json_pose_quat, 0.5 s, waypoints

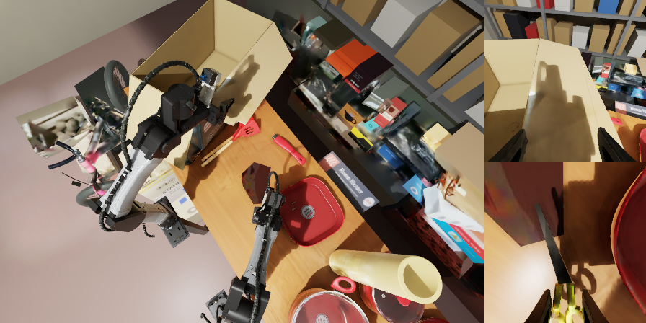R 345 7 42, 14 14 -98, 69 -72 0, 32. L 398 345 447, 89 27 -36, 29 -96 0, 71. Camera 207 -24 1032, 19 27 -94, 81 -58 0
{"right": {"position": [0.345, 0.007, 0.042], "rotation": [0.039, -0.923, -0.371, -0.091], "gripper": 0.032}, "left": {"position": [0.398, 0.345, 0.447], "rotation": [0.083, -0.816, -0.122, -0.560], "gripper": 0.071}}

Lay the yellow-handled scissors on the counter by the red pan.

{"right": {"position": [0.330, -0.035, 0.056], "rotation": [0.044, -0.921, -0.369, -0.113], "gripper": 0.000}, "left": {"position": [0.385, 0.283, 0.447], "rotation": [0.056, -0.829, -0.082, -0.551], "gripper": 0.072}}
